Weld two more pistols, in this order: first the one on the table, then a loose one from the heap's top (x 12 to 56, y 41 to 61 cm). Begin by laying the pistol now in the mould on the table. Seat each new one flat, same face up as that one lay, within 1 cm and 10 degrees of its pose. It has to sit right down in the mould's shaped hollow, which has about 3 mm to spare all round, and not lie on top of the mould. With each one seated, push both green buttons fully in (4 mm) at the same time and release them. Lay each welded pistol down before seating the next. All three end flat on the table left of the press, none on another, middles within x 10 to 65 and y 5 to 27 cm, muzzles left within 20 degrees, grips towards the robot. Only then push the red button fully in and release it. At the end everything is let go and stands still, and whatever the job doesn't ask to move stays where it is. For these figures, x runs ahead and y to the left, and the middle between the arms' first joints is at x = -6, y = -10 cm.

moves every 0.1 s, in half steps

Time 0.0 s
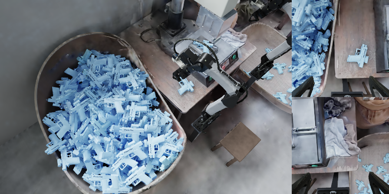C563 R690758539472590533577500564093 L550757420472589535576498565094

L520512520507508502479
L540524540512514505479
L556532555518520505488
L541514544518512505500
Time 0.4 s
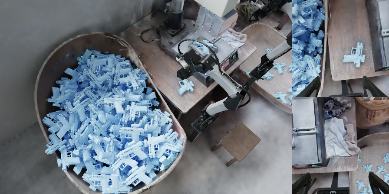C563 R690758539472590533577500564093 L557763425474588540582497558073

L535510549522510507500
L539514556524512506500
L552526563524516506500
L538514549521512506500
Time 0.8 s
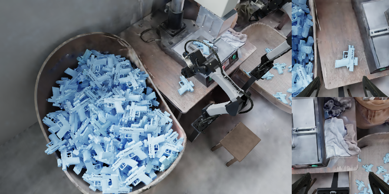C563 R690758539472590533577500564093 L565767432477584549587495549073

L532510552524510506500
L534512558525512507500
L548522564525516507500
L535512549522510507500
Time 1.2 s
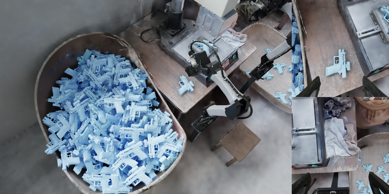C563 R690758539472590533577500564093 L574772440482579558592492539073

L529506552524508509500
L532508557526510509500
L544516565526514509500
L532510552522510507500
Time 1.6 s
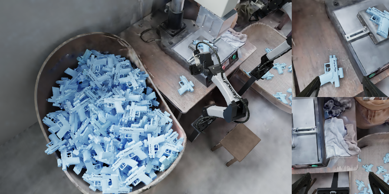C563 R690758539472590533577500564093 L581777447486574566595492529073

L530504553525508507500
L533504559528510508500
L545514564528514508500
L533504553524510506500
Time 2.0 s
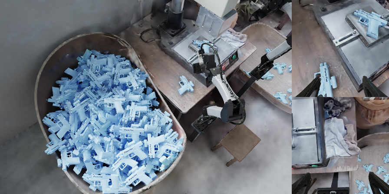C563 R690758539472590533577500564093 L589782454491568573598493520073

L532502557527508506500
L535506562528510508500
L545518567528514508500
L535510555524510506500
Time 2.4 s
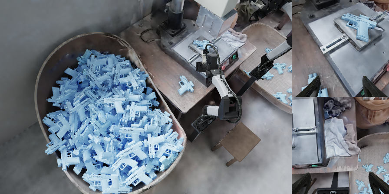C563 R690758539472590533577500564093 L597787462496562579599494510073

L533502559527510506500
L537498563529512506500
L551510570529518506500
L536506553525512505500
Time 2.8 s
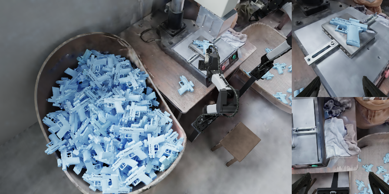C563 R690758539472590533577500564093 L604792470501555583600495502073

L533498559527512506500
L534490569529512506500
L536496572527514506500
L532496579521512506500
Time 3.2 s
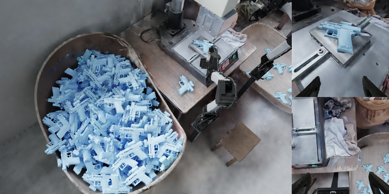C563 R690758539472590533577500564093 L609797478506550586600497495073

L527484585522508504500
L520470575522506504500
L516464573521504503500
L508466564517502501500
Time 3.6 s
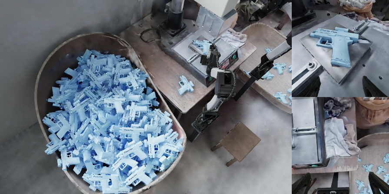C563 R690758539472590533577500564093 L612798488508546589600498492073

L507470566513502502500
L505478546510502502500
L504482539507500502500
L503486534507500502500
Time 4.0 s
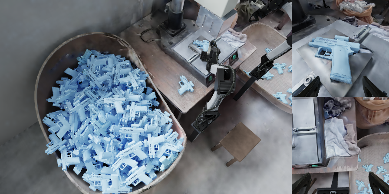C563 R690758539472590533577500564093 L613796495508544590600499492073

L503486537507500502500
L504488531506500500500
L504488529506502500500
L504486529506502500500
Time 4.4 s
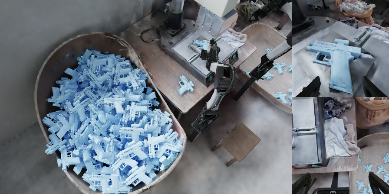C563 R690758539472590533577500564093 L613796499508543590600499492073

L504488529
L502488527
L501490520
L501492513
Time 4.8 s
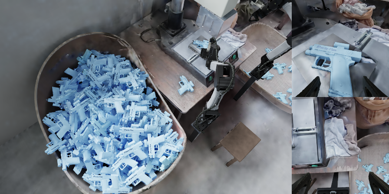C563 R690758539472590533577500564093 L613796501508543590600499492073

L501492510
L502492509
L502494509
L502494509
L501494507
L501494507
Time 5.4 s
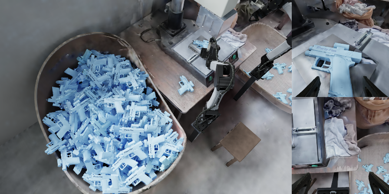C563 R690758539472590533577500564093 L614796502508543590600499492073

L501494504
L503494503
hold
hold
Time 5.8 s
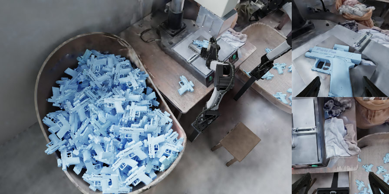C563 R690758539472590533577500564093 L614795502508542591600499491073

hold
L497508503497498500490
L497518505496496501490
L495524507493496501494
L494524505493496501500
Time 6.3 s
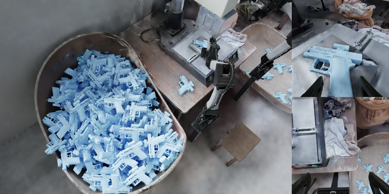C563 R690758539472590533577500564093 L614797503508543590600499491063

L494520502493496501500
L493520501493496501500
L493524498493496501500
L493528495490496501500
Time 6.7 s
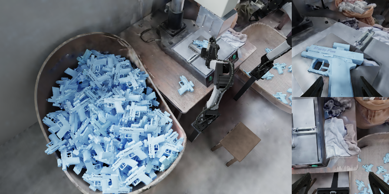C563 R690758539472590533577500564093 L614798504508544589600499491063

L493524495493496501500
L493518495493496501500
L493514495493496501500
L495514494496496501500
L495512494496496501500
L495514494496496501500
L495514494494496500500
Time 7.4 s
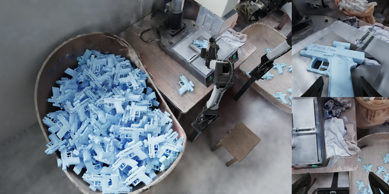C563 R690758539472590533577500564093 L614799504508545589600499492063

L495514494494496500500
L496512495
L499510496
L499506496
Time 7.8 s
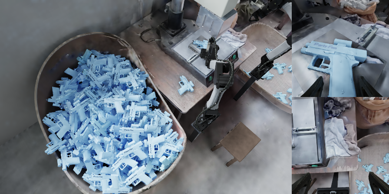C563 R690758539472590533577500564093 L613801504507546588600500493063

L500504497
hold
hold
hold
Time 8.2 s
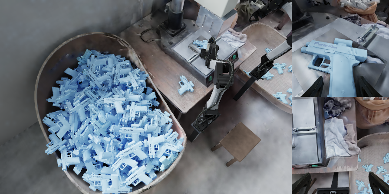C563 R690758539472590533577500564093 L613801504506547588600499493063

L502502499500502500460
L502500499500502500460
L502502499500502500460
L500500500500500500462
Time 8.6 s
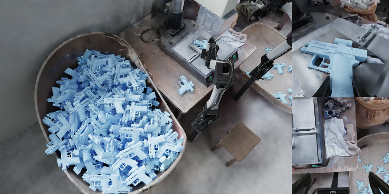C563 R690758539472590533577500564093 L613801504506547588600499493039

L499500498500500500462
L499502498500500500462
L500486500503500500490
L500470500506500500490
L500456500510500499490
L500442500513500499490
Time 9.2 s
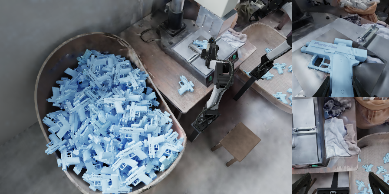C563 R690758539472590533577500564093 L613801504506547588600499493039

L500442500513500499490
L500444503514500501490
L500450503513500499490
L500456503511500501490
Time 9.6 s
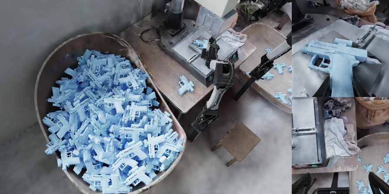C563 R690758539472590533577500564093 L613799503506546589600499493039

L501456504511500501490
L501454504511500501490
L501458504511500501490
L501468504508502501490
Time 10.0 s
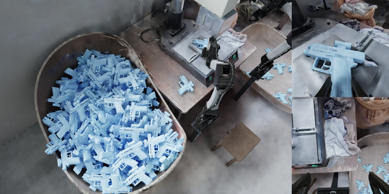C563 R690758539472590533577500564093 L613795503507543590600499493017

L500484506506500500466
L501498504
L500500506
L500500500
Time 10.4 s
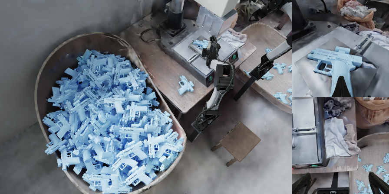C563 R690758539472590533577500564093 L613793503507541591600499493000

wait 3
L500500500500500500540
L500500500500500500540
L500500500500500500540
L500500500500500500523
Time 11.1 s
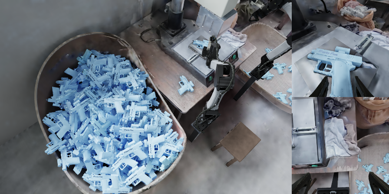C563 R690758539472590533577500564093 L613793503507541591600499493051

L500500500500500500516
L500500500500500500505
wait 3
L498514501497500500500
L498524504494500500500
L498528504494500500500
L497534505493500501500
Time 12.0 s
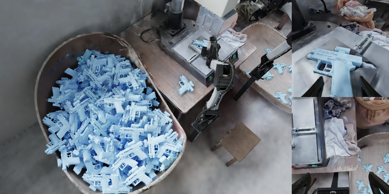C563 R690758539472590533577500564093 L613794503507541591600499493061

L497540505490500501500
L497540505490500501500
L498534504492500499500
L498532504492502499500
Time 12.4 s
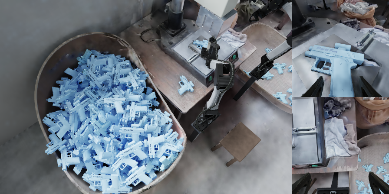C563 R690758539472590533577500564093 L613797504507544590600499493061

L498532504492500499500
L498536504492500499500
L498532504492500499500
L497528503493500501500
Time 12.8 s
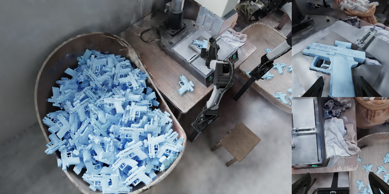C563 R690758539472590533577500564093 L613799504506545589600500493061

L497522503
L498520501
L498520501
L498520501
L498518501
L498512501
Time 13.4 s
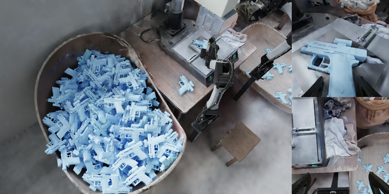C563 R690758539472590533577500564093 L613801504506547588600500493061

L500506500
hold
hold
hold
L499502498499500498460
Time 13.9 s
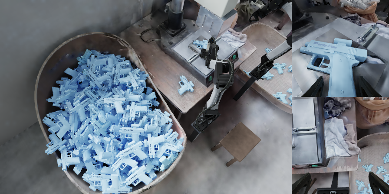C563 R690758539472590533577500564093 L613801504506547588600500493053

L499502498499500498460
L500502500499500498460
L502502499499500498462
L502502499499500498462
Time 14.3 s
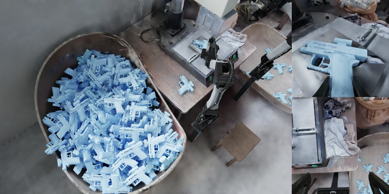C563 R690758539472590533577500564093 L613801504506547588600500493039

L502502499500500500462
L500486500503500500490
L500470500507500499490
L500456500510500499490
L500442500514500498490
L500442500514500498490
L501444502514500498490
L501450502513500499490
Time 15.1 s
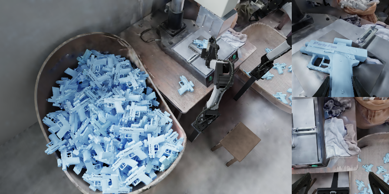C563 R690758539472590533577500564093 L613800504506546588600500493039

L500454503511500498490
L500454503511500498490
L501452504513500499490
L501456504513500499490
